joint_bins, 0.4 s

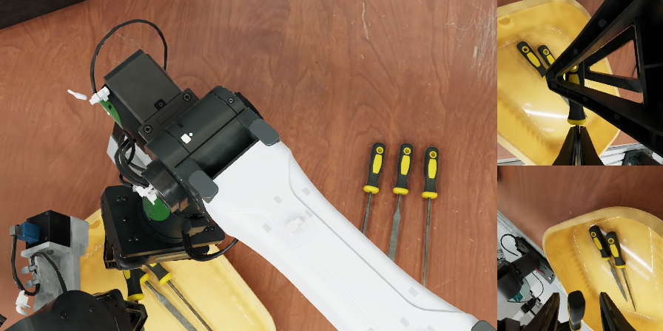R joints 53 133 122 -71 -32 27, 223 132 106, -36 42 -83, 36 -76 -54, 41. L joints -54 55 37 -40 -8 -77, 166 117 115, 41 -35 -84, 32 -81 49, 5. Camera 144 0 756, 28 5 -96, 18 -98 0

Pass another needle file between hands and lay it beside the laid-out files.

128 127 127 129 128 128 117 128 128 128 128 128 128 0
